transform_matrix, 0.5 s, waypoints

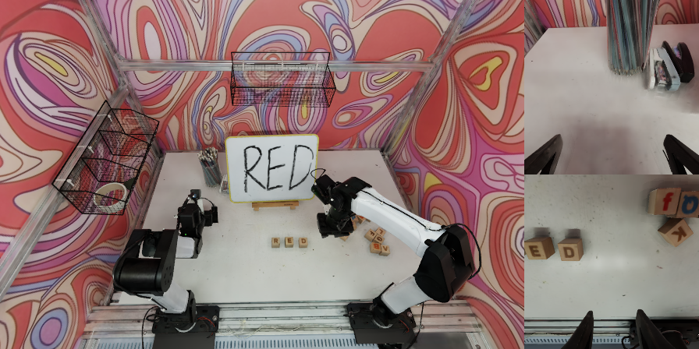R 219 -159 133, -2 0 -100, 0 -100 0, 41. L 380 306 64, 89 7 -46, 5 -100 -5, 94. Camera -133 72 882, 64 -1 -77, -2 -100 0
right matrix: 1.000 -0.001 -0.017 0.219 -0.001 -1.000 -0.004 -0.159 -0.017 0.004 -1.000 0.133; gripper: 0.041
left matrix: 0.461 0.048 0.886 0.380 -0.023 -0.998 0.066 0.306 0.887 -0.051 -0.459 0.064; gripper: 0.094

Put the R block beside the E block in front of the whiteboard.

right matrix: 1.000 -0.013 -0.009 0.220 -0.013 -1.000 -0.013 -0.160 -0.009 0.013 -1.000 0.136; gripper: 0.043
left matrix: 0.460 0.049 0.886 0.380 -0.023 -0.998 0.066 0.306 0.887 -0.051 -0.458 0.064
